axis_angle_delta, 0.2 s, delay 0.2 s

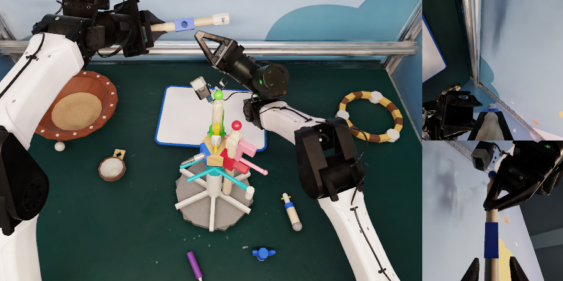R 582 23 244, 32 80 50, -73 -13 67, 32. L 587 114 263, 65 -60 -46, 66 15 74, 17. Camera 4 10 703, 54 -1 -84, -1 -100 1

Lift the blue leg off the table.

right gripper: 3.3
left position: -2.3 2.2 3.9; rotation: 0.81 -0.39 -0.45 7.6; gripper: 0.0
